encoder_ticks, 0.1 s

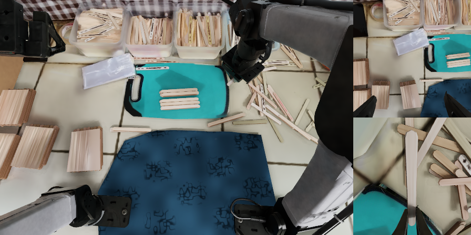R joints 14 117 85 -53 4 59, 393 -145 44, 10 -4 -99, -71 -71 -5, 10. L joints 12 77 94 -82 6 11, 276 271 299, 45 0 -89, -1 -100 0, 92. Camera 53 2 555, 36 4 -93, 6 -100 -2
2203,3379,3013,1444,2092,2715,10,2180,2919,3117,1117,2114,2175,92

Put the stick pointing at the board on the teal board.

2256,3363,3008,1430,2075,2682,4,2180,2919,3117,1117,2114,2175,92
